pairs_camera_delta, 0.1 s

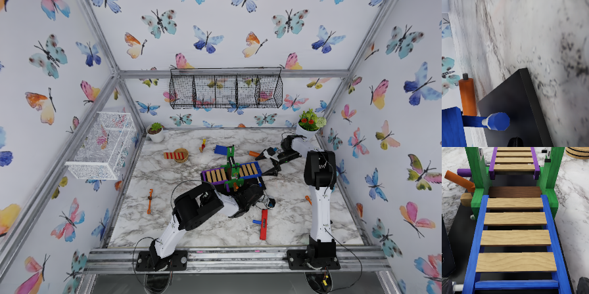R 206 101 958, -90 39 18, -20 -76 62, 94. L 177 204 941, 45 -24 86, -19 91 36, 0. Camera 881, 0 -63 -78

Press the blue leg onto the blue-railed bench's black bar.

R: grip=+1 | L: position x=+2 y=-5 z=-5 rotation rx=+0.8 ry=+0.8 rz=-0.8
